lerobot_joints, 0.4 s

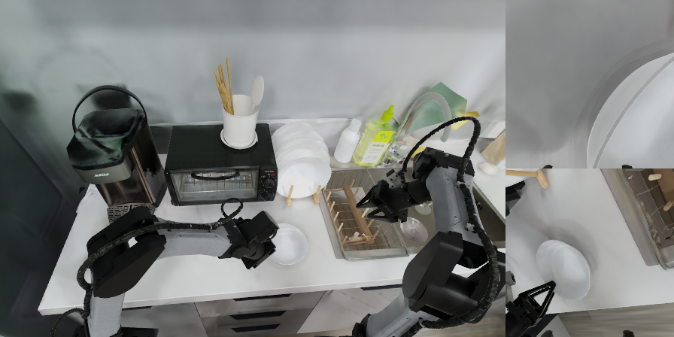R joints -21 95 90 -83 -30 4, 309 -339 210, 21 46 -86, -37 -78 -51, 42. L joints -57 113 69 -17 0 -90, 252 -77 34, 27 -41 -87, 48 -73 50, 40. Camera -113 -20 813, 68 0 -73, 3 -100 3
{"right_j1.pos": -21.2, "right_j2.pos": 94.7, "right_j3.pos": 89.9, "right_j4.pos": -83.4, "right_j5.pos": -30.5, "right_j6.pos": 4.4, "right_grip.pos": 45, "left_j1.pos": -57.1, "left_j2.pos": 113.2, "left_j3.pos": 69.4, "left_j4.pos": -16.7, "left_j5.pos": -0.1, "left_j6.pos": -90.1, "left_grip.pos": 42}

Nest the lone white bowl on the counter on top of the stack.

{"right_j1.pos": -21.2, "right_j2.pos": 94.7, "right_j3.pos": 89.9, "right_j4.pos": -83.4, "right_j5.pos": -30.5, "right_j6.pos": 4.4, "right_grip.pos": 46, "left_j1.pos": -57.2, "left_j2.pos": 113.6, "left_j3.pos": 69.8, "left_j4.pos": -16.8, "left_j5.pos": -0.1, "left_j6.pos": -90.2, "left_grip.pos": 0}
